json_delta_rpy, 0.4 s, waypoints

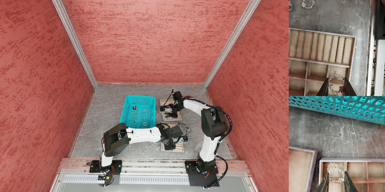R 354 -115 53, 2 50 -87, 99 9 7, 27. L 123 -125 67, 3 -41 -91, -100 -5 -1, 26. Camera -122 62 880, 63 0 -77, 1 -100 0

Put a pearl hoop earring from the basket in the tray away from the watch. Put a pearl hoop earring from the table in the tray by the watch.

{"right": {"position": {"x": -1.6, "y": 0.9, "z": -4.2}, "rotation": {"roll": 1.0, "pitch": 1.6, "yaw": -0.5}, "grip": 0.21}, "left": {"position": {"x": -1.9, "y": 3.7, "z": -16.8}, "rotation": {"roll": 2.0, "pitch": 0.0, "yaw": 0.1}, "grip": 0.22}}
